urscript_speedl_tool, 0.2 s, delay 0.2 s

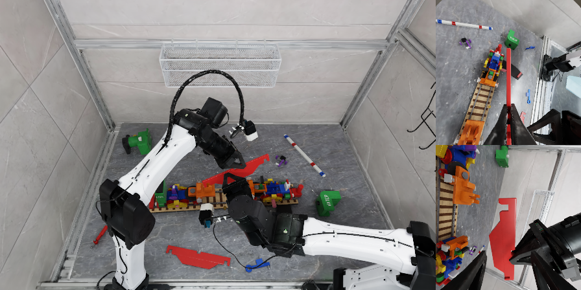R 41 621 366, -32 32 89, -25 -94 24, 64. L 76 613 433, 69 72 -5, 29 -34 -90, 6. Camera 888, 1 77 64, 100 -1 0

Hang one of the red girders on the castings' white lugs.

speedl(in_tool([-0.001, -0.001, 0.003, -0.01, 0.02, -0.01]), a=5) # right
rq_move(79) # right
speedl(in_tool([-0.079, -0.117, 0.072, 0.17, -0.18, 0.48]), a=5) # left
rq_move(255) # left
